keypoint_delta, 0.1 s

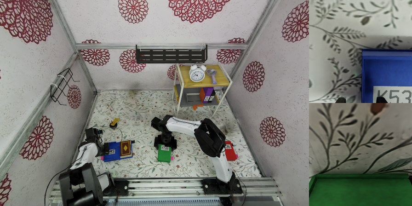R 67 860 335, -2 97 -25, 99 -1 -12, 92. L -318 850 315, -6 96 26, 98 1 18, 31. Camera 880, 0 77 64, 100 0 0

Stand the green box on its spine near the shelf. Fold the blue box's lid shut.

R501504500493498503502501503 L501509496499499497508500499
